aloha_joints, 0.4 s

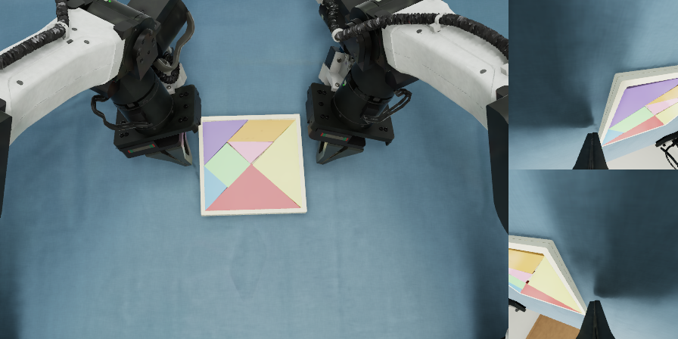R joints 26 121 82 -61 -25 26, 280 -93 20, -32 32 -89, -8 -95 -31, 0. L joints -28 118 80 -58 26 -31, 277 82 22, -29 -34 -89, 13 -94 32, 0. Camera 2 1 853, 30 -1 -96, 0 -100 1
[-0.485, 2.067, 1.396, -1.005, 0.447, -0.544, 0.00, 0.456, 2.103, 1.438, -1.068, -0.436, 0.450, 0.00]

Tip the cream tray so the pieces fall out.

[-0.497, 2.097, 1.358, -0.912, 0.450, -0.579, 0.00, 0.472, 2.130, 1.424, -0.984, -0.438, 0.476, 0.00]
